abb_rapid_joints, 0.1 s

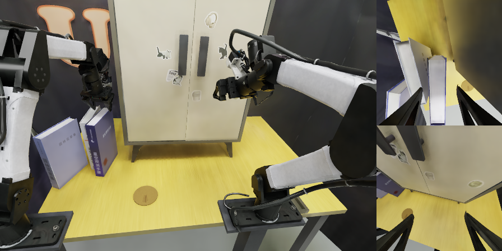R joints 5 54 52 -35 -8 -5, 302 -259 426, 78 21 -59, 26 -97 -1, 91. L joints -13 123 108 -60 1 0, 467 204 290, 26 -7 -96, -23 -97 1, 60. Camera -321 -18 683, 84 -15 -52, -14 -99 7
T_ROB_R: MoveAbsJ [5.1,54.2,51.9,-34.8,-7.6,-5.4], vmax, fine, tool0;
T_ROB_R: g_MoveTo 91.3;
T_ROB_L: MoveAbsJ [-12.8,122.5,107.7,-59.8,0.8,0.2], vmax, fine, tool0;
T_ROB_L: g_MoveTo 60.4;

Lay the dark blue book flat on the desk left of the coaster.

T_ROB_R: g_MoveTo 91.8;
T_ROB_L: MoveAbsJ [-12.9,124.4,103.4,-55.6,0.5,0.1], vmax, fine, tool0;
T_ROB_L: g_MoveTo 61.1;
